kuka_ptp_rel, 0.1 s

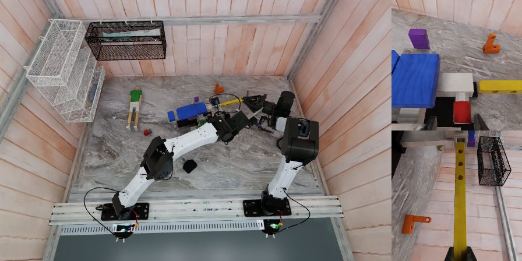R joints -13 113 59 43 -74 -103, 460 -243 167, 48 87 -6, 0 7 100, 12. L joints -61 134 125 -55 -57 -64, 382 -89 166, 84 20 -50, 26 -96 5, 35. Camera -148 -5 966, 49 0 -87, -2 -100 -1

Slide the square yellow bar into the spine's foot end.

R: PTP_REL {A1 0.14, A2 0.01, A3 -0.09, A4 0.08, A5 0.08, A6 -0.07}
R: GRIP(0.0)
L: PTP_REL {A1 0.37, A2 0.14, A3 -1.05, A4 1.88, A5 0.19, A6 0.97}
L: GRIP(33.5)
